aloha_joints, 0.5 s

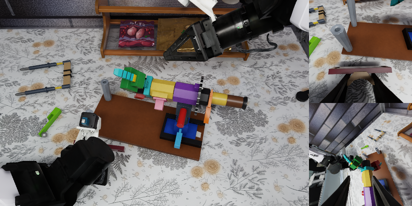R joints 19 100 93 -54 -56 -17, 334 -45 258, -1 87 -49, 77 -31 -56, 50. L joints -55 74 22 -3 -31 -36, 228 132 35, 71 -11 -70, -16 -99 -1, 51. Camera -30 4 590, 59 -2 -81, -2 -100 1
[-0.959, 1.291, 0.384, -0.048, -0.542, -0.621, 0.54, 0.328, 1.746, 1.628, -0.948, -0.981, -0.292, 0.52]

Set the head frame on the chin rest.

[-0.934, 1.192, 0.544, -0.319, -0.495, -0.649, 0.10, 0.328, 1.746, 1.628, -0.948, -0.981, -0.292, 0.52]
